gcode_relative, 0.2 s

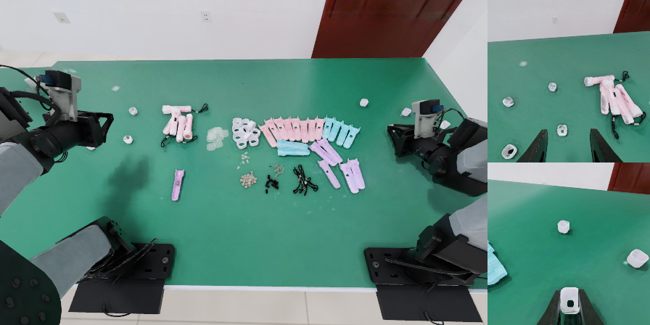R 364 -378 27, 91 23 -36, 26 -97 2, 18. L 292 398 146, 88 -11 -45, -12 -99 0, 43. Camera -68 43 522, 53 3 -85, 2 -100 -2

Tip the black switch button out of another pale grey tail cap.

T1 G91 G1 X2.6 Y0.7 Z-4.9 A0.2 B-1.0 C0.0 S15.2
T2 G91 G1 X0.0 Y0.0 Z0.0 A0.0 B0.0 C0.0 S43.5
